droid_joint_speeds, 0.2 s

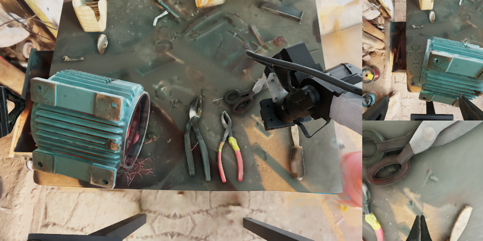R joints 24 111 77 -50 -2 12, 341 -151 42, 8 8 -99, 21 -98 -6, 0. L joints 12 78 98 -84 5 11, 278 354 306, 46 1 -89, -1 -100 -2, 92. Camera 155 52 658, 28 3 -96, 2 -100 -2

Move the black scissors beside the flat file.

[-0.05, 0.10, 0.17, -0.15, 0.03, 0.59, 1.00, 0.00, 0.00, 0.00, 0.00, 0.00, 0.00, 0.00]
